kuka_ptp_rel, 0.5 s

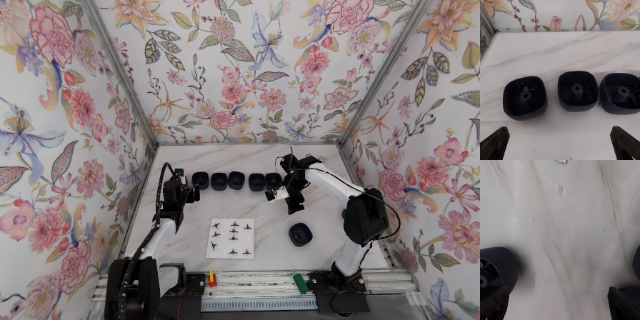R joints 25 106 84 -70 -9 -77, 290 -138 109, -9 14 -99, 98 20 -6, 95. L joints 0 67 30 5 0 0, 355 305 148, 85 1 -52, 0 -100 0, 96. Camera -126 75 910, 64 -1 -77, -2 -100 0

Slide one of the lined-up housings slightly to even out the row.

R: PTP_REL {A1 12.11, A2 -18.82, A3 -24.03, A4 4.37, A5 3.71, A6 3.87}
R: GRIP(96.6)
L: GRIP(96.6)
